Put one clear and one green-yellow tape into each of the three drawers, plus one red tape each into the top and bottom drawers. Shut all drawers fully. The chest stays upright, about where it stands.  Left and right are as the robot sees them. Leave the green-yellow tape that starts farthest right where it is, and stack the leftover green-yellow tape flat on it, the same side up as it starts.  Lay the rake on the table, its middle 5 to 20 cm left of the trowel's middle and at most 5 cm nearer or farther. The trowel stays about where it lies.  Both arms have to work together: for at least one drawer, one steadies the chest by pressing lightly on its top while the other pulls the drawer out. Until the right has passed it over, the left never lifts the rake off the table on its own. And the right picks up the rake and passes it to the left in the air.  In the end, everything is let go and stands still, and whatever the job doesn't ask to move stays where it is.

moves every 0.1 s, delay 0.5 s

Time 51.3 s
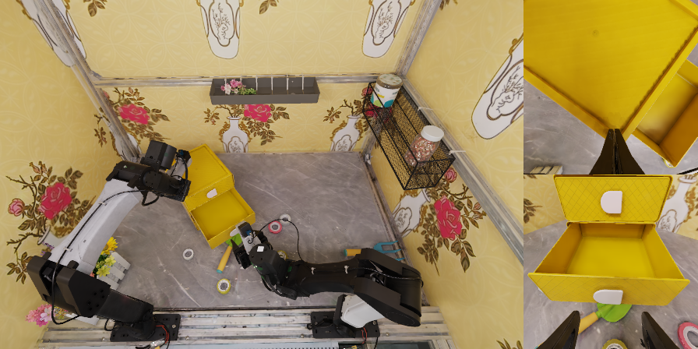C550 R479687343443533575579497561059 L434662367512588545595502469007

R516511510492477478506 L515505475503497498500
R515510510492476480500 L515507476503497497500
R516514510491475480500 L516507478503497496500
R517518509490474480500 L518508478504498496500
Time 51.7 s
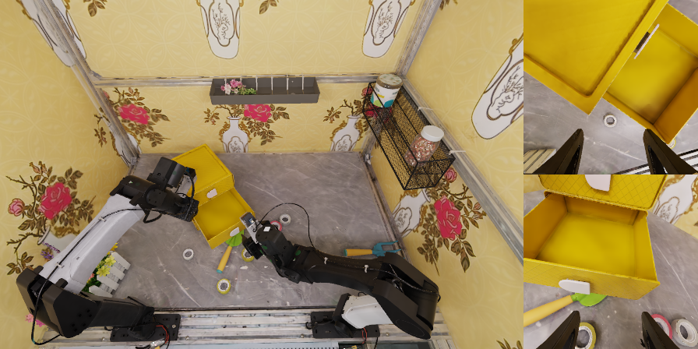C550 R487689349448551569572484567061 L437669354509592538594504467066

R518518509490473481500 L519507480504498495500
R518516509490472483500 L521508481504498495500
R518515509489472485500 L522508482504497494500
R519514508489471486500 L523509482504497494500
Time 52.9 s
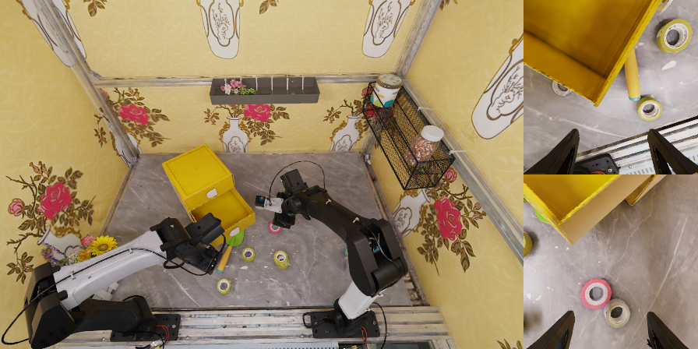C550 R509698369459587526512476596069 L452693323503598521591506459070

R508507491489486500500 L518500496501497491500
R507507491489488501500 L517499496501497492500
R507506495490490501500 L517500495501498493500
R506507495490491501500 L517500495501499493500
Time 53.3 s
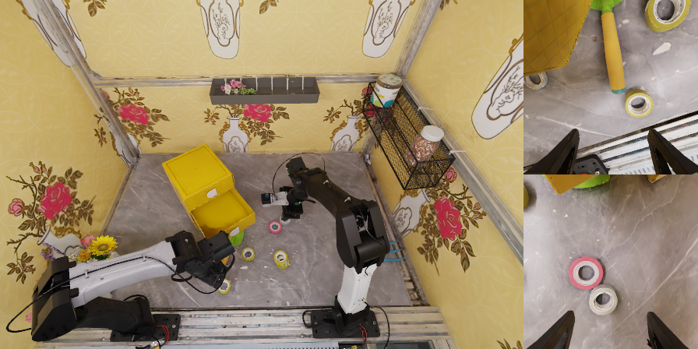C550 R515701376465593511489484598069 L456700316501599517590506457070

R506506493491492502500 L515499495501499493500
R505506494491493502500 L515498496501498492500
R506506494491494502500 L515498496501498493500
R505506495491494502500 L515498496501498493500
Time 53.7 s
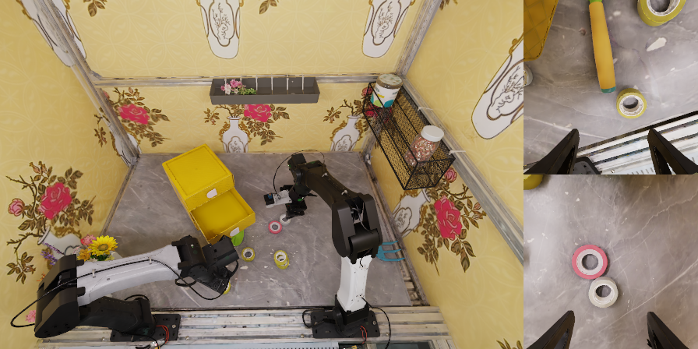C550 R518702376467594502476489597069 L459703313502599516591505458070

R503506494491495502500 L514497498501499493500
R502505492492497502500 L512495500501499493500
R501504491492498502500 L511493502502499493500
R501504491493499503500 L511493502502499493500
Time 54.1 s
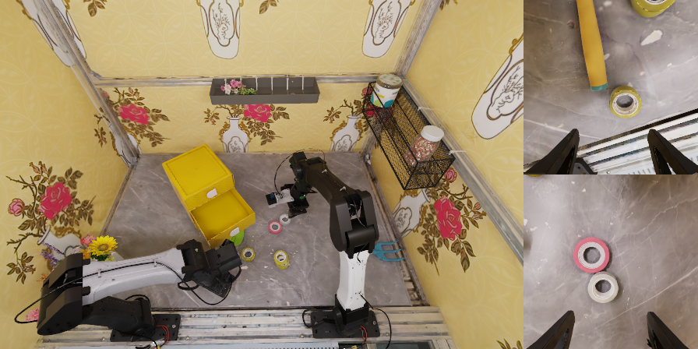C550 R519702377469595498470492595069 L460705311502599515591505458070

R501504492493499503500 L511493502502498493500
R500504494494499503500 L510493502502498493500
R499503496496499502500 L509493502502499494500
R499500497 L507493501501500495500
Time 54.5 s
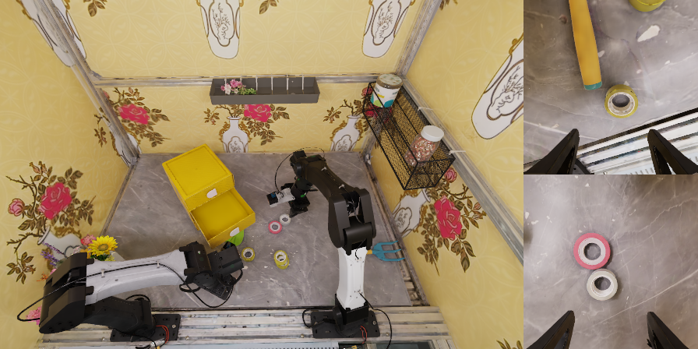C550 R520703378469595495467494594069 L461706310502599514591505458070

R499499498 L505494501501500496500
L503495500
L501497500
hold
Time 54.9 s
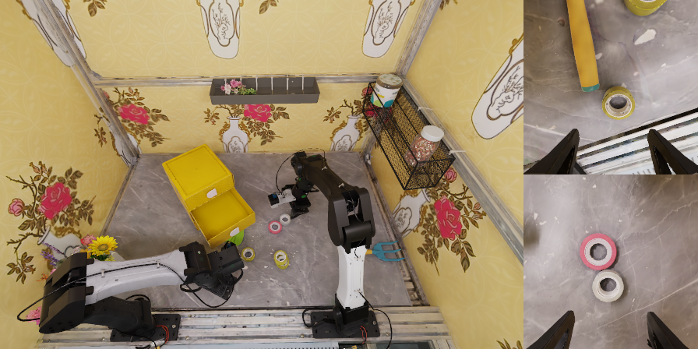C550 R521704377468594490466498594069 L462706310504599515591503459070

hold
hold
hold
R499511500 L501512501
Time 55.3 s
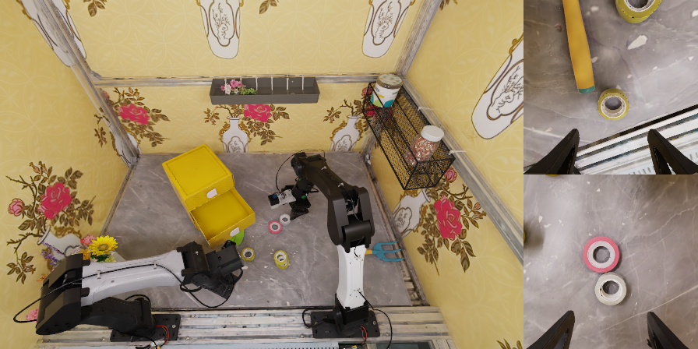C550 R520704376467594488465500594069 L463705310507599516591500459070

R498523499 L501525502
R496534498 L501535503
R494538499 L503539504
R493535503 L505535506
R493533504 L507529506
R493524503 L506519506
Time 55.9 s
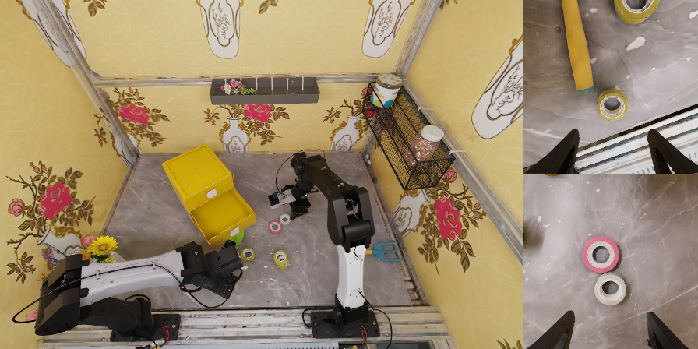C550 R520705376467594488465499594069 L464706311508598516591499459070

R494515501 L505511505
R494509500 L502507504
R495508499 L500506503
R496508497 L497506502
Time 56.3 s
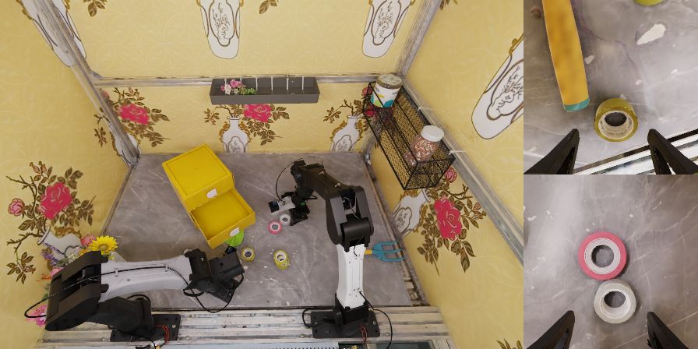C550 R521714375467594488465500594069 L463716310506599515591500459070

R496508497 L496507501
R497508496498501499490 L496506501499500503489
R498506498498501499490 L497504500500500502489
R500503499499501500476 L499502500500500501476
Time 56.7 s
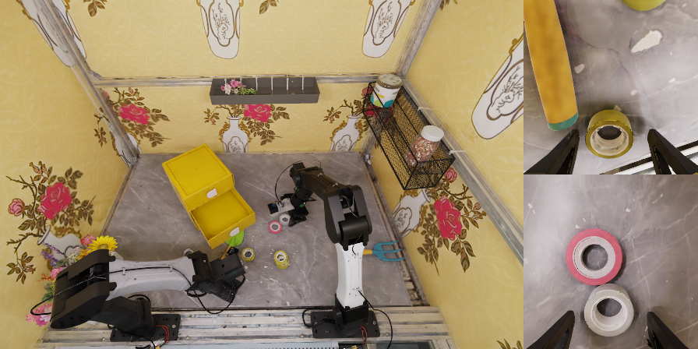C550 R520717376467594490465498594069 L465719311509598516591498459070

R501501500500501500481 L500500501500500500481
R500500500500500500490 L500500501500500500490
hold
R502493501 L499493500
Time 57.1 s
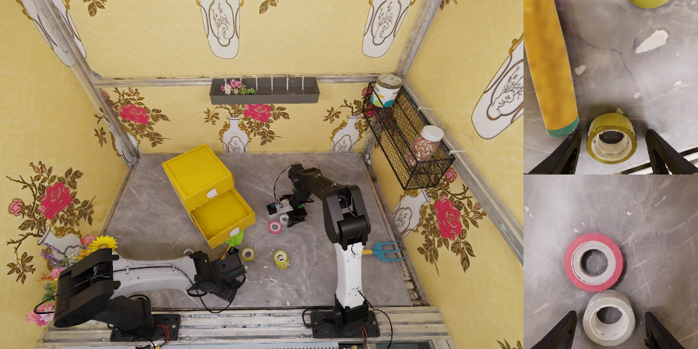C550 R519719375467594489465499594062 L465720311508598516591499459063

R503486501 L499486499
R505473501500500500506 L498473498500500500506
R507459502 L499459498
R498449503503500501500 L502463499
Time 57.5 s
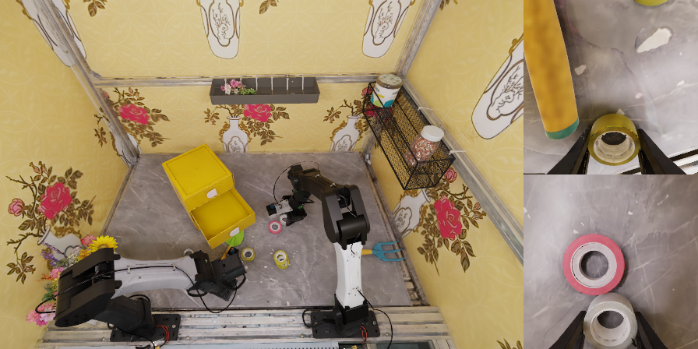C550 R519719375467594489466499594045 L464720311508599515591499459045

R490444502504500501500 L500475498
R484441499505501502500 L496490497
R487453498504501501500 L496494497
R482456495503501501500 L500494498
R478456495503502501500 L501493499
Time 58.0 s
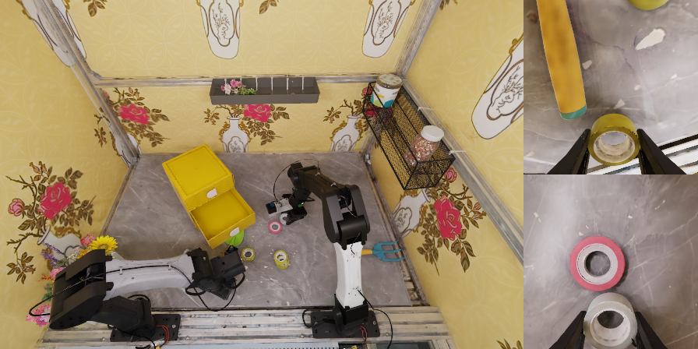C550 R519716375468594487466501594045 L464714311507599515591500459045

R472452497504502502500 L502493500
R478459498504502502500 L503493501
R479459497504502502500 L503495501
R478458496504503502500 L502498501
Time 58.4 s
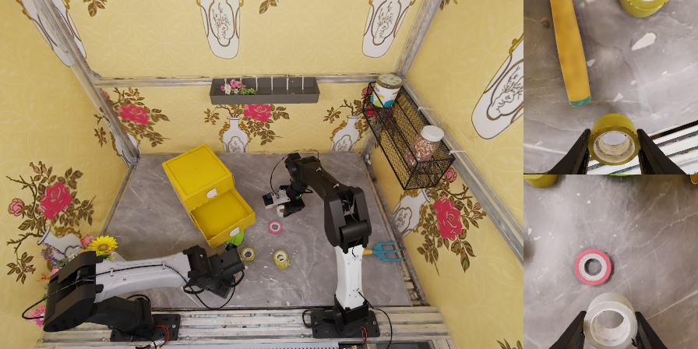C550 R515704376467594491467497594045 L463712311506599515591500459045

R472452497505503502500
R477461497505502501500
R478465496504502501500
R478470496503503500500
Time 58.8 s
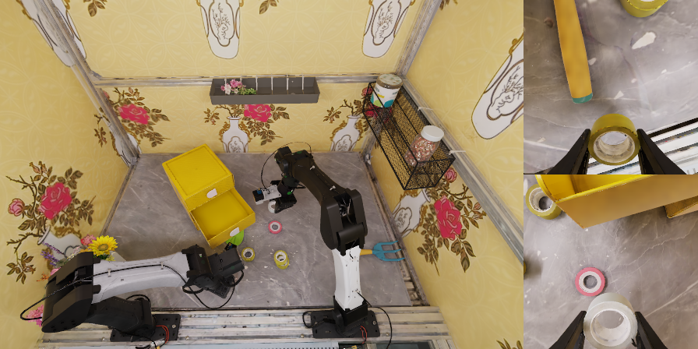C550 R506696376466594493467495594045 L463710311507599515591500459045

R476469498503503500500
R469475497504503500500
R467483494503503499500
R468491494503504498500
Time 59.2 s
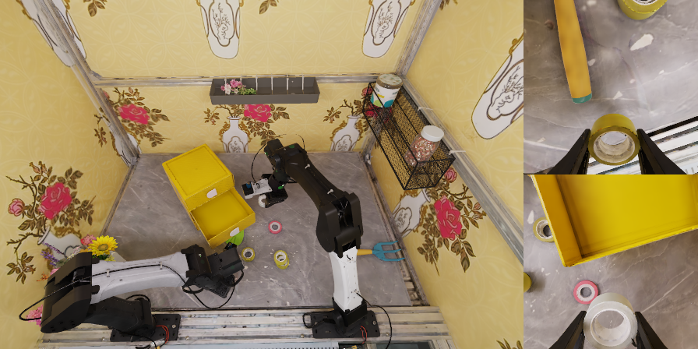C550 R497685375463593497468490594045 L464710311507599515591500459045

R471493497503504499500
R476494499504504499500
R487494503504504500500
R489493504504503500500
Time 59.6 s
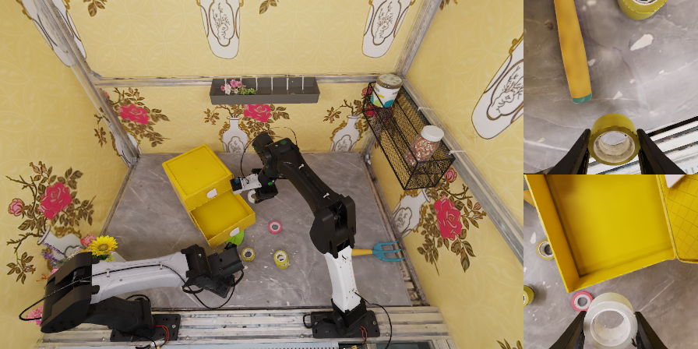C550 R488677374461592501469486594045 L464710311507599515591500459045

R489493505505503500500
R487492506505502501500
R487493504505502501500
R488493505505502501500
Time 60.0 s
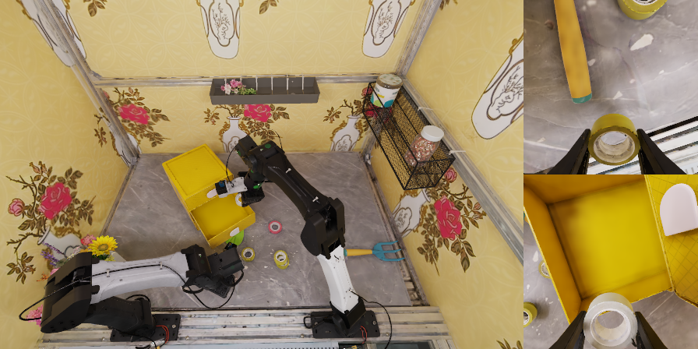C550 R478676370462593501469486594045 L464710311507599515591500459045

R489493505505502501500
R489492506506501501500
R489493507506501501500
R491492507505501502500
